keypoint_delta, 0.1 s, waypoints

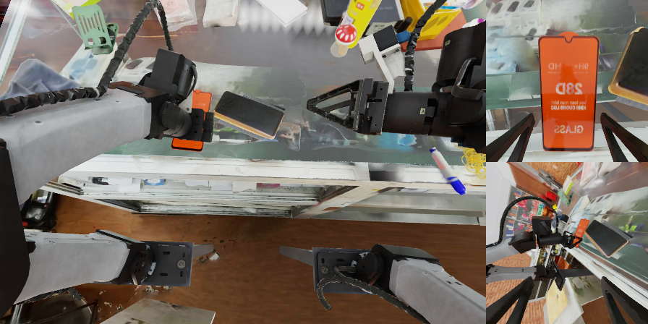R 126 356 200, -87 41 28, 48 82 32, 93. L -130 542 257, 3 94 33, 99 0 -10, 93. Camera 556, 0 95 30, 100 0 0

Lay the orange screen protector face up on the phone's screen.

R499499500498498500503505501 L500504501506499499497500500
